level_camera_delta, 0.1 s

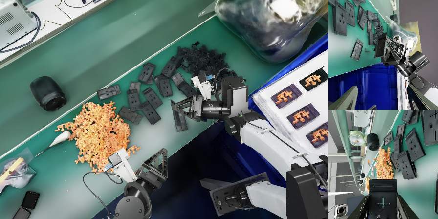R 42 653 194, -92 35 15, 37 93 7, 40. L -16 601 37, 43 34 84, 31 -93 21, 73. Camera 779, 0 96 28, 100 0 0

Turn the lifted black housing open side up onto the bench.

R497479480480499524489 L511509507506470477501
